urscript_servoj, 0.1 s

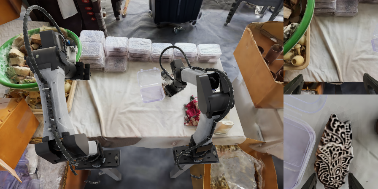R joints 9 104 61 -35 -6 -22, 349 -160 30, 19 13 -97, 53 -85 -1, 49. L joints 12 76 97 -83 6 12, 276 273 321, 48 -1 -88, -3 -100 0, 93. Camera -176 24 878, 52 -2 -85, -5 -100 -1
servoj([0.1595, 1.8137, 1.0659, -0.6052, -0.0981, -0.3825]) # right
rq_move(121) # right
servoj([0.2100, 1.3319, 1.6982, -1.4479, 0.1113, 0.2112]) # left
rq_move(0) # left

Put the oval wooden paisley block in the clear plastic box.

servoj([0.1633, 1.8140, 1.0676, -0.6072, -0.0890, -0.3806]) # right
rq_move(162) # right
